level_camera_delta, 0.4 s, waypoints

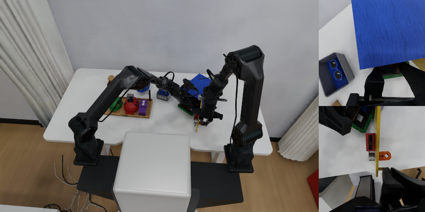R 222 872 669, -1 100 1, 97 1 -25, 14. L 156 921 859, 45 83 33, 59 0 -80, 57. Camera 983, 0 74 67, 100 0 0

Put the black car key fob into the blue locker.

R500500500500500500493 L502495502500501499501
